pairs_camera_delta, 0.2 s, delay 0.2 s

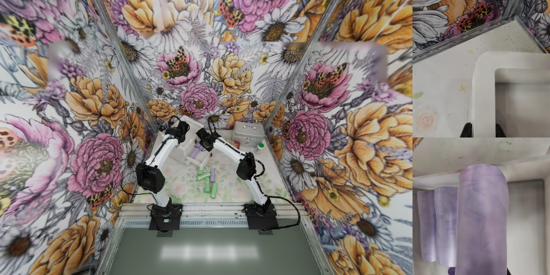R -3 61 923, -10 17 98, 77 64 -3, 25. L -260 23 820, -60 11 80, 50 -72 48, 17. Camera 901, 1 -65 -76

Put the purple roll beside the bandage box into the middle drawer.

R: position x=-8 y=+14 z=+22 rotation rx=-1.2 ry=+0.6 rz=-1.2 grip=+19 | L: position x=+0 y=+0 z=+0 rotation rx=+0.1 ry=+0.0 rz=-0.1 grip=-14
